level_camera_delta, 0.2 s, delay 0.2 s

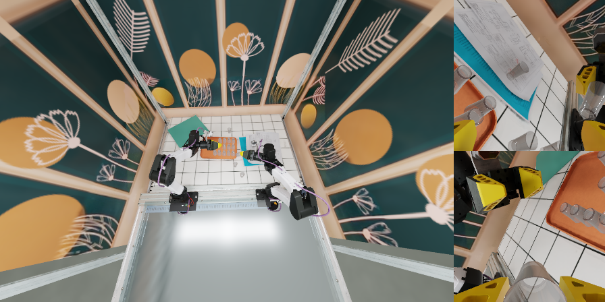R 91 755 409, -90 23 36, 39 81 45, 31. L -73 768 490, 96 24 18, 30 -73 -62, 69. Camera 946, -2 87 49, 100 2 0

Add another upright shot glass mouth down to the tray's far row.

R452450525507498543487 L512435451502483457501
